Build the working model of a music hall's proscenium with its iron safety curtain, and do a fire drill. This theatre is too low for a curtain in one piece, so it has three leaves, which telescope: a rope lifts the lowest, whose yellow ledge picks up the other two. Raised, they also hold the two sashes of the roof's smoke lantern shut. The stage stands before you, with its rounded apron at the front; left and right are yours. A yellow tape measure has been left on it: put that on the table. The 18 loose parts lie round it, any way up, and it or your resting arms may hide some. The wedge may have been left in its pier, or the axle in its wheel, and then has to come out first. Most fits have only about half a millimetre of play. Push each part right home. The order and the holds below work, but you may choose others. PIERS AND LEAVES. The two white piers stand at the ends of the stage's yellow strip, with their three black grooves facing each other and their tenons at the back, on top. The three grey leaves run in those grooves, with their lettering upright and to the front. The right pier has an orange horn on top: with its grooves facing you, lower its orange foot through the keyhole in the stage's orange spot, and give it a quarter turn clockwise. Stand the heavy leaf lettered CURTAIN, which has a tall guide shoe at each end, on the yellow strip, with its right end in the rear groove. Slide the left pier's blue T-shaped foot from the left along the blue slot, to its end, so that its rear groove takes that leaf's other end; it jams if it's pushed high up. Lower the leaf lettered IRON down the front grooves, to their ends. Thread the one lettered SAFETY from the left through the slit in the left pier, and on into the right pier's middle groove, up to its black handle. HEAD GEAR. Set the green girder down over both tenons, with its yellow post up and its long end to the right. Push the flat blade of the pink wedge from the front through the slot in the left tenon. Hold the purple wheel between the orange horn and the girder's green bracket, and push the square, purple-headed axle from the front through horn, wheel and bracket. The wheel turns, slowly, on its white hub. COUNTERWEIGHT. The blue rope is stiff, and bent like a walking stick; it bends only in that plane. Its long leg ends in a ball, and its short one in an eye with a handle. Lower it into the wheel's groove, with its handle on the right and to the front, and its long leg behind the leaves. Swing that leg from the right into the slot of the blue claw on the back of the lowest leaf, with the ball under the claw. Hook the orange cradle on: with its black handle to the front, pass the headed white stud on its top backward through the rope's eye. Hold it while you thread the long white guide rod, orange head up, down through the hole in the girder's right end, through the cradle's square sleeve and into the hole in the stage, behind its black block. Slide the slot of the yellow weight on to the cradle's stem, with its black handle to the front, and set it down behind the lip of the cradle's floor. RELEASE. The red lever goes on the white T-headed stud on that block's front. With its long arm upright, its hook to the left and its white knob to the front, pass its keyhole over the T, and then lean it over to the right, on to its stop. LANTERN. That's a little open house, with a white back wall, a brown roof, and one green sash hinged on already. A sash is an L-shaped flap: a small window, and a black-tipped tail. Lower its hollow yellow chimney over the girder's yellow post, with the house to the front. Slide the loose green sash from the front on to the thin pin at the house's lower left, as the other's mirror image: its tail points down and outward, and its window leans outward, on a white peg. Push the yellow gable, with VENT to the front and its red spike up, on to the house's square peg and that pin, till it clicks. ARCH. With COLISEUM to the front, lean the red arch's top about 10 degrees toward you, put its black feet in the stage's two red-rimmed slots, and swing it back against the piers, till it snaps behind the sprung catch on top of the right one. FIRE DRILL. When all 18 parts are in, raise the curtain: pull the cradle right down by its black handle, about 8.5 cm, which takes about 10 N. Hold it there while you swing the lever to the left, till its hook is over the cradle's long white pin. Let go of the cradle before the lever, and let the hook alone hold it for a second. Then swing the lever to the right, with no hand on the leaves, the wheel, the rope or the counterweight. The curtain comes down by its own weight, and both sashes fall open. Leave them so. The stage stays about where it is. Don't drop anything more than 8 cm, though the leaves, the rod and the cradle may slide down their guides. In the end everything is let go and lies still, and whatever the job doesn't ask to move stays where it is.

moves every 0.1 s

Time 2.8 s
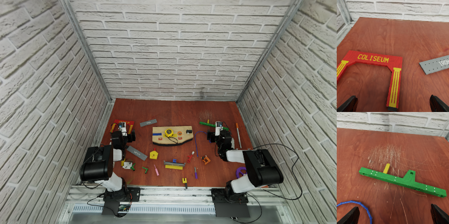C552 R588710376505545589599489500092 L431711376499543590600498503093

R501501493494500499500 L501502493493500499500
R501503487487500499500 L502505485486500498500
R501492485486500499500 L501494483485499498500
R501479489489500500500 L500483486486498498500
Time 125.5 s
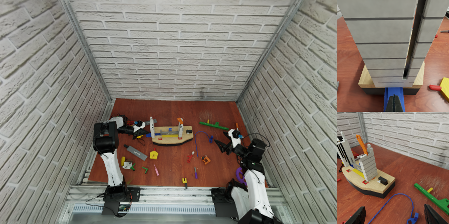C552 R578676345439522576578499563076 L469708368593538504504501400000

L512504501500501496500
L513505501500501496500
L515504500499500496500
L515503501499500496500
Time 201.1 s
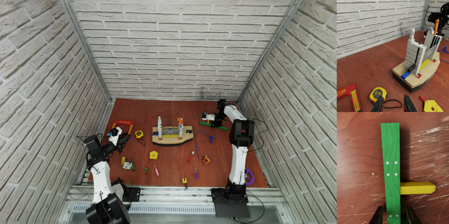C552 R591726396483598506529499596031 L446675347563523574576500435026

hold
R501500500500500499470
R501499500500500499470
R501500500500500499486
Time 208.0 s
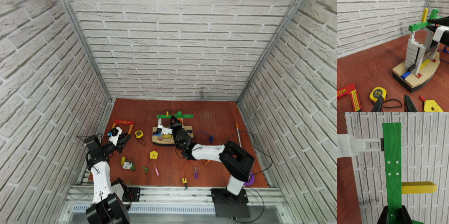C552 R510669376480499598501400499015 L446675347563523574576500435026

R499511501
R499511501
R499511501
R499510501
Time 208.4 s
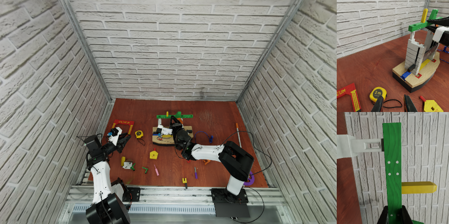C552 R510670376480499598501400499015 L446675347563523574576500435026

R499509501
R499505500
hold
hold
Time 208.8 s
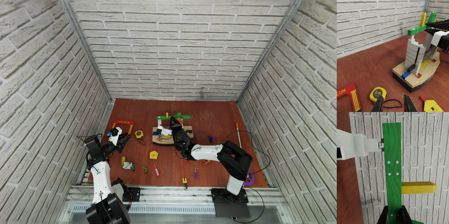C552 R510672376480500598500400500015 L446675347563523574576500435026

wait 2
R500498500
R500498501
R500497500
R500498500
R500498500
R500498501
R500500500500501501507
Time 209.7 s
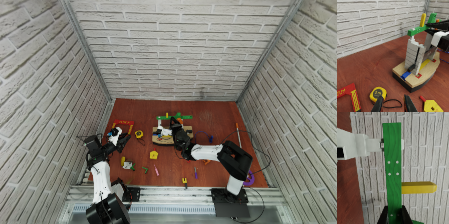C552 R510673376480501598500400501015 L446675347563523574576500435026

R500502499
R500502500
R500503501
R500504501
R501504501
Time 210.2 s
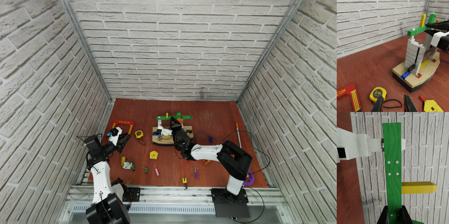C552 R510673376480501598500400501016 L446675347563523574576500435026

R501503500
R501503500
R501504500
R501505500
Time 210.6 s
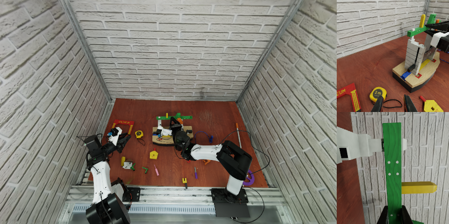C552 R510673376480501598500400501016 L446675347563523574576500435026

R501507500
R501509500
R501510500
R502511500
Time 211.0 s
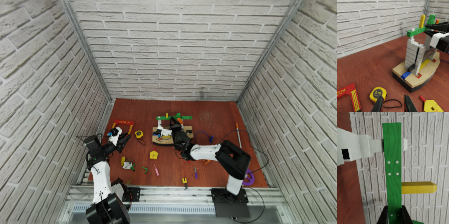C552 R510674377480500598501400500016 L446675347563523574576500435026

R502513500
R502513500
R501512500
R501511500
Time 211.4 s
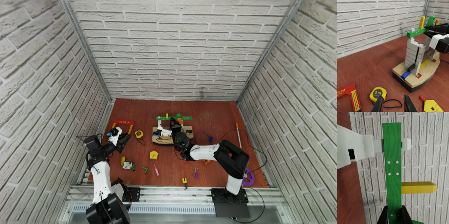C552 R510675377480499598502400500016 L446675347563523574576500435026

R501510500
R501510499
R501510499
R501509500
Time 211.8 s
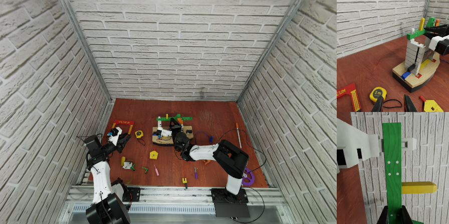C552 R510677377480500598501400500016 L446675347563523574576500435026

R501505500
hold
hold
hold
R501502500
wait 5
R500501500500500500516
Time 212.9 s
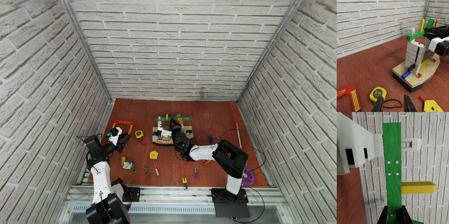C552 R510677376480500598501400500018 L446675347563523574576500435026

R500500500500500500516
R499499500500500500510
R498495500
R497494500
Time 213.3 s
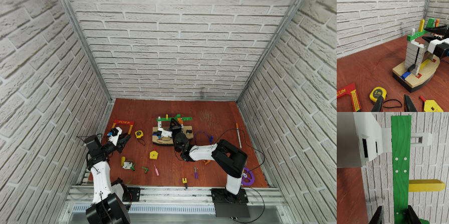C552 R511679377482501598500400501031 L446675347563523574576500435026

R496493499
R496493499
R496494499
R496494499
R497493500
R497494500
R497494500
R497494500
R498494500
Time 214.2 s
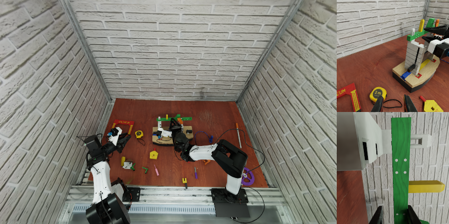C552 R510679377482501598500400501031 L446675347563523574576500435026

R499495500
R500496499
R500496499
R500497499
R500497500
R501497500
R501497500
R501497500
R501497500
R501497500
R501498500
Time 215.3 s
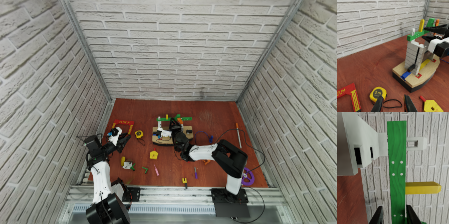C552 R510678377481501598500400501031 L446675347563523574576500435026

hold
hold
hold
R506499491500502502500
R511498482501503503500
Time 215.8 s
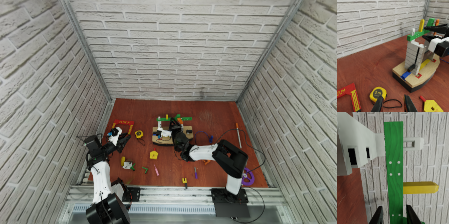C552 R510677376481501598501400501031 L446675347563523574576500435026

R512505471497503506500
R514514467493503509500
R511527462486503517500
R509537458481504524500
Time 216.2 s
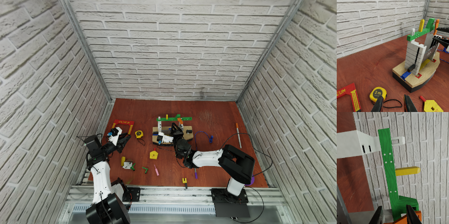C552 R511677364481503598514401506031 L446675347563523574576500435026

R505545451476504530496
R503549446473504533500
R503550445473505534500
R504550446473507534500
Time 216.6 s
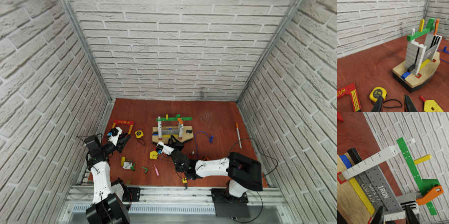C552 R507686346475518595545415528027 L446675347563523574576500435026

R505551446473509534500
R505551446472511533500
R506550445472512532500
R506547445473514532500
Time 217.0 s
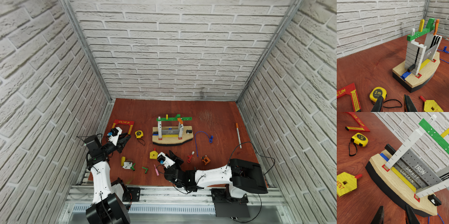C552 R504697329469532590568442544027 L446675347563523574576500435026

R502543446474517533500
R500543446475518532500
R498547448476518527500
R498548451478518524500
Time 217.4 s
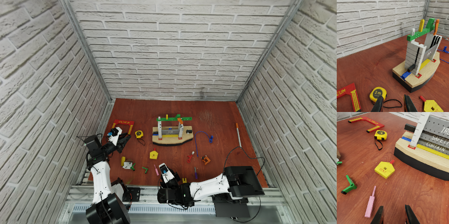C552 R497706306462545581588488547027 L446675347563523574576500435026

R493543460483515518500
R488538468487511514500
R490534486493507506500
R492532500498504500500
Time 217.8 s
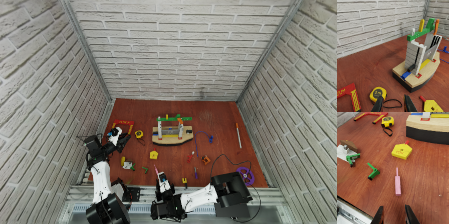C552 R490713296460549578591510540027 L446675347563523574576500435026

R499529512501503495500
R502526517502502493500
R505520516503502493500
R506517512503501493500
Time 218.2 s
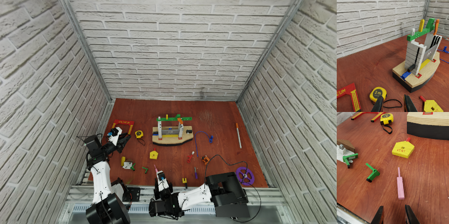C552 R487717298461549578592513538027 L446675347563523574576500435026

R508517507503500492500
R509518506503500491500
R510519506503500491500
R511519506503500491500
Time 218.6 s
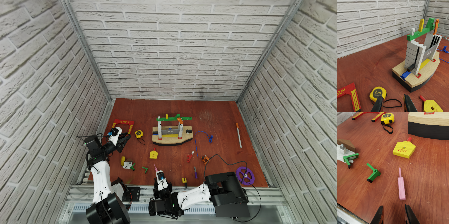C552 R487717298460549578591513539027 L446675347563523574576500435026

R510516505503501492500
R509511505502501494500
R507505504502501496500
R505502503
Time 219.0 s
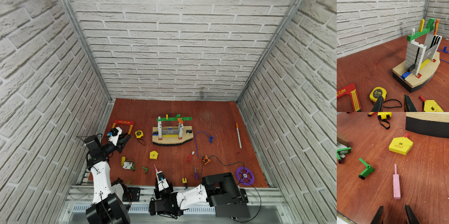C552 R489721299463550578592507539027 L446675347563523574576500435026

R504501502
R502500501
hold
hold
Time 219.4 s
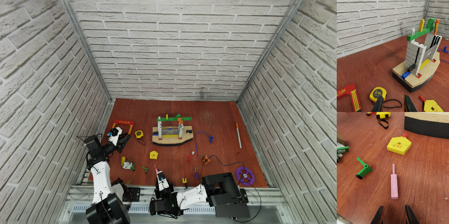C552 R489722299464550579592506539027 L446675347563523574576500435026

hold
hold
hold
hold
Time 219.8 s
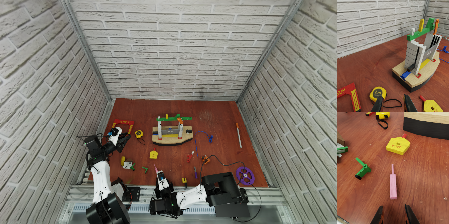C552 R490722299465550579592505538027 L446675347563523574576500435026

R496503506
R494505511
R493505512
R492505510
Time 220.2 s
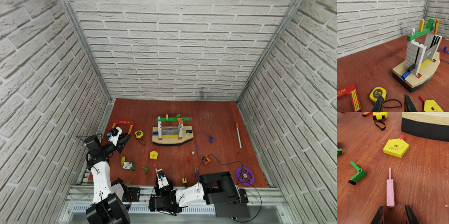C552 R489723303466549580593503537027 L446675347563523574576500435026

R491505507498498502500
R491506506498498502500
R491506506498498502500
R492505503497498502500
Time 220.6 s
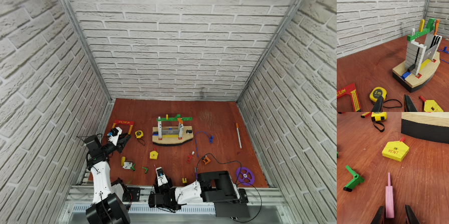C552 R488724306467548581593503536027 L446675347563523574576500435026

R491505502497497502500
R491505502497497502500
R492505502497497502500
R493505501497498501500
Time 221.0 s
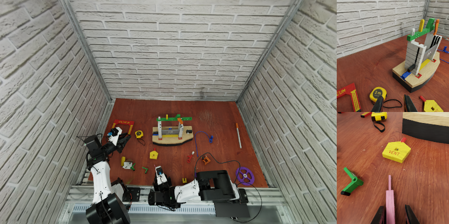C552 R487725308466548581593503537027 L446675347563523574576500435026

R493505501497498502500
R493504499497498502500
R493502499497498502500
R493501498497498502500
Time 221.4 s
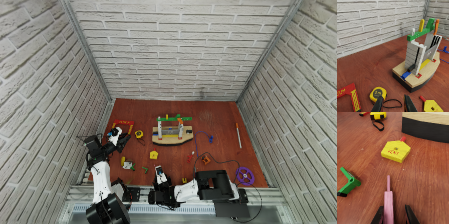C552 R487726308467549581593503537027 L446675347563523574576500435026

R493500497497498502500
R493500497497498503500
R493500497497498503500
R493500498497498502500
R495500499
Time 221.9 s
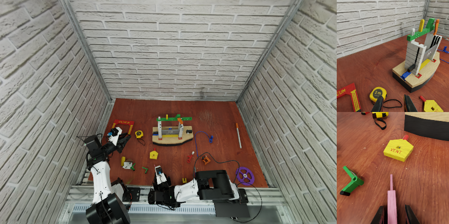C552 R486726308465550579592504538027 L446675347563523574576500435026

R497499499
R498499499
R498499499
R498499499
R498499499
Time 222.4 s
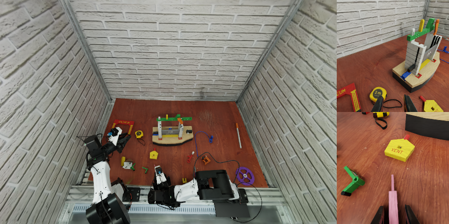C552 R486726308465550579592505538027 L446675347563523574576500435026

hold
hold
hold
hold
R500499500500500500473
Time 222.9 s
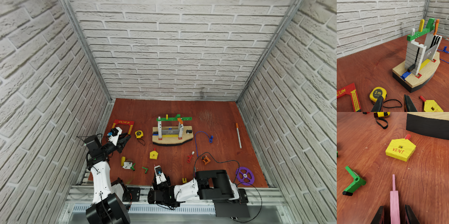C552 R486726308464550579592505538027 L446675347563523574576500435026

R501499500501500500473
R501499500501500500491
R501499500501500500491
R501499500501500500491
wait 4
R506492501501500497491
R511485501501500492491
R513474505502502491491
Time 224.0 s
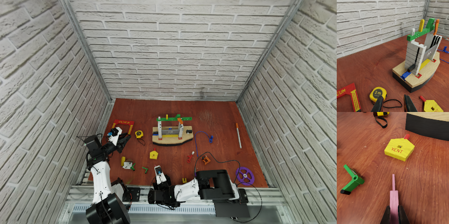C552 R487726308466552579592501539010 L446675347563523574576500435026

R512463509503503492491
R509452518505506495491
R509445527508509495491
R511439537509512495491
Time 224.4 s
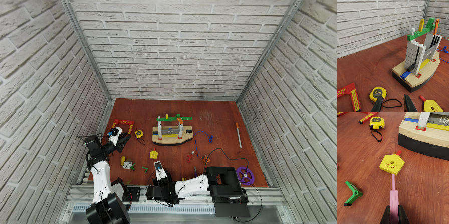C552 R488716311470551581593497536010 L446675347563523574576500435026

R511435542510514494491
R512434544509514495491
R512435544508514496491
R512439545506514496491
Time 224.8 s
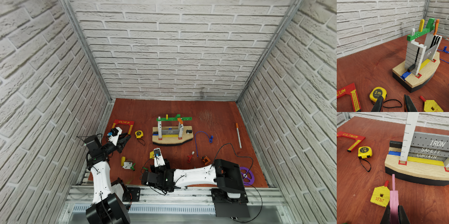C552 R489696326484545588598494520010 L446675347563523574576500435026

R511442545504513496491
R509448546500511498491
R507458546496508498491
R504473542493505498491
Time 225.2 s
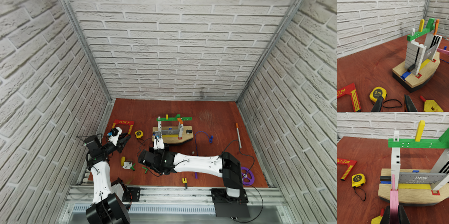C552 R490679340493544590600498509010 L446675347563523574576500435026

R500487534491501498491
R497501524490499497491
R496507517492498497491
R496506514495498498491
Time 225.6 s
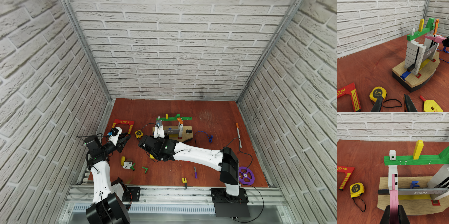C552 R490673351495549587600501505010 L446675347563523574576500435026

R497504513497499499491
R497501512498500501491
R495499511
R495499510
